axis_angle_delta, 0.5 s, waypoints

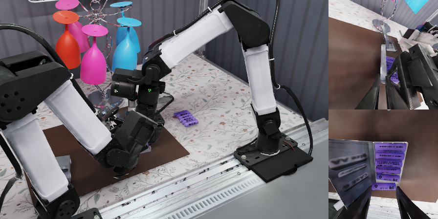R 181 19 39, 6 16 -98, -14 -98 -17, 50. L 181 67 61, 84 -31 -44, -13 -91 39, 10. Camera -498 322 621, 74 -42 -54, -49 -87 0

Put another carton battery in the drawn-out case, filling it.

right position: 0.6 -0.8 -0.6; rotation: -0.73 0.40 0.55 0.9; gripper: 4.5
left position: 0.0 0.0 0.0; rotation: 0.98 0.21 0.00 0.1; gripper: 0.5
